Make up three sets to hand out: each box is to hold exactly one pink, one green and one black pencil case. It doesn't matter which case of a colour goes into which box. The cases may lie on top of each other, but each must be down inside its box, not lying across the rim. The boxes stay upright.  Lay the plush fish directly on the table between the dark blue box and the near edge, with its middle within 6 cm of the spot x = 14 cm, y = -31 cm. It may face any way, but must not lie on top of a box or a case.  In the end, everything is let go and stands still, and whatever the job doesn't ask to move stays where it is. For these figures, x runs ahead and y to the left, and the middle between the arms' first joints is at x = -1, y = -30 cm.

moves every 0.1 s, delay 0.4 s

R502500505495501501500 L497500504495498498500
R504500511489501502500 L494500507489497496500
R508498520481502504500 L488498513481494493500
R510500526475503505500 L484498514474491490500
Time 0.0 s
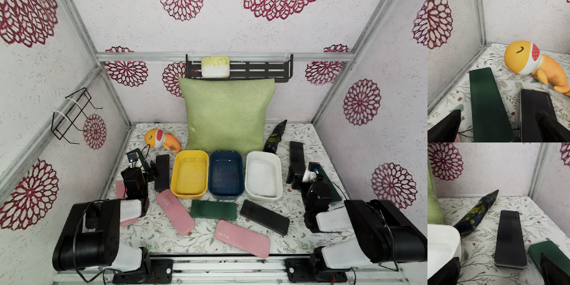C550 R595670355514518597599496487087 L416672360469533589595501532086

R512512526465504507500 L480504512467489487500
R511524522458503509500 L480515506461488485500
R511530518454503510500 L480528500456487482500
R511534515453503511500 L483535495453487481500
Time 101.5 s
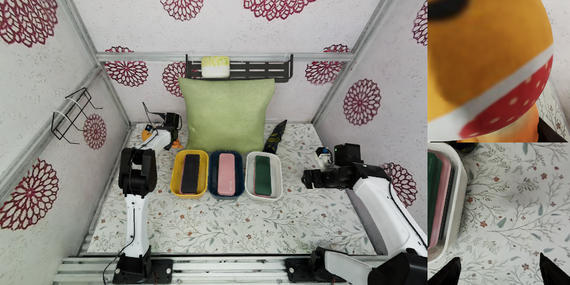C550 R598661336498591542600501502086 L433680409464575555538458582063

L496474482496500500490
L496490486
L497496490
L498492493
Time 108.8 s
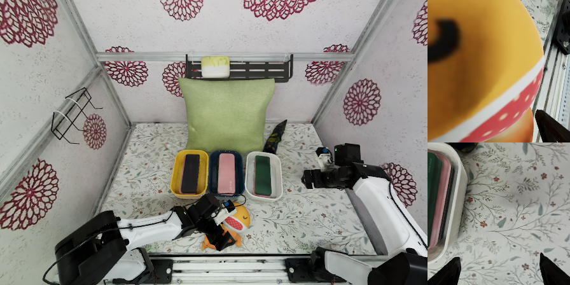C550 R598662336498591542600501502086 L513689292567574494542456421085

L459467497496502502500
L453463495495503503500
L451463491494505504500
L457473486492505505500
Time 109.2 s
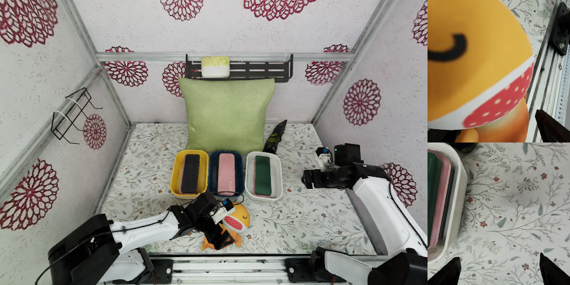C550 R598662336498591542600501502086 L511685293568573495542456421086

L465482481490506505500
L478495479489507505500
L487501481490506503500
L494503484492505502500
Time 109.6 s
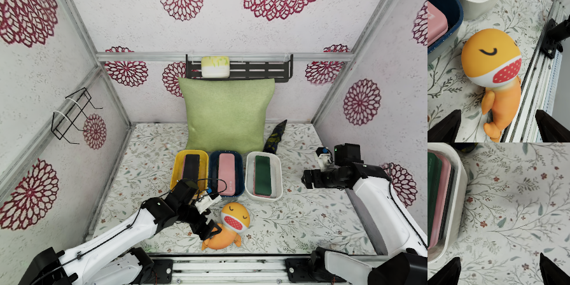C550 R598662336498591542600501502086 L498670298570571501544458420086

L497502487493503501500
L498501490494502500500
L499500492495502500500
L500500493495502500500
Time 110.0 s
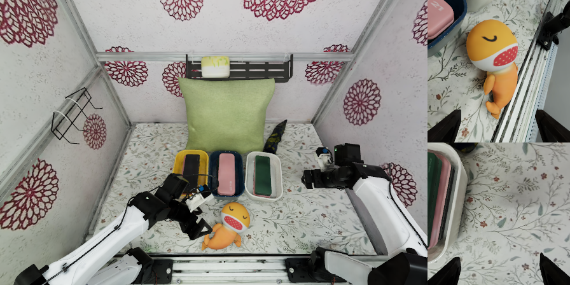C550 R598662336498591542600501502086 L492666296567574496542457420086

L500500493495501499500
L500500493495501499500
L500500493495501499500
L500500493495501499500
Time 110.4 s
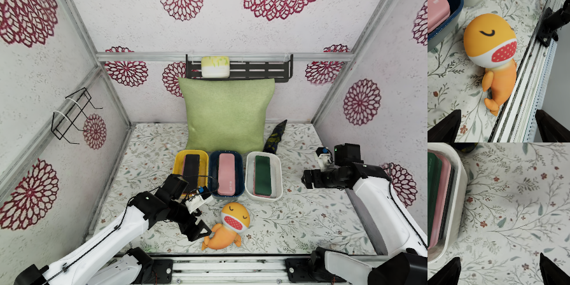C550 R598662336498591542600501502086 L491667295567574495542457420086

L500500494495501499500
L500500494495501499500
L500500494496501500500
L500501495496501500500
L500501495496501500500
L500501495496501500500
L500501495496501500500
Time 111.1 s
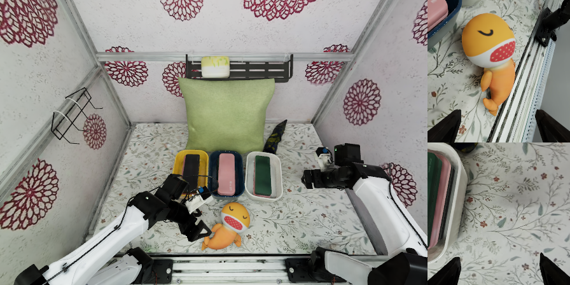C550 R598662336498591542600501502086 L491666295567574494541456420086

L500501495496501500500
L500501496497500500500
L500500498
hold
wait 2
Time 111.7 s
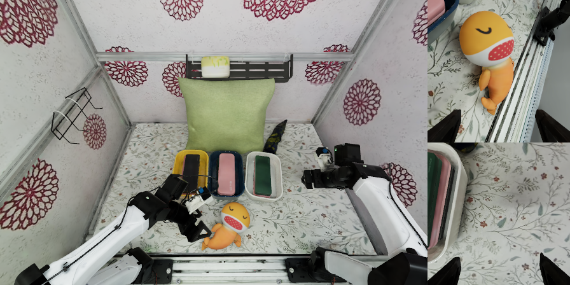C550 R598662336498591542600501502086 L491667294567574492541454421086

hold
hold
hold
hold
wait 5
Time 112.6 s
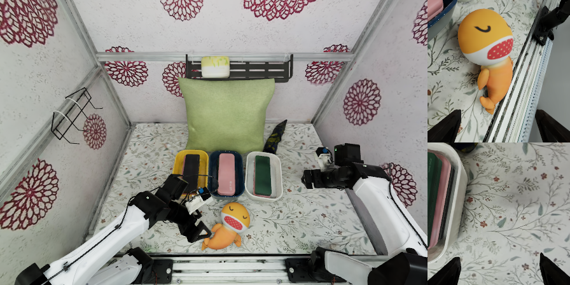C550 R598662336498591542600501502086 L491667293567573491541453422086

done
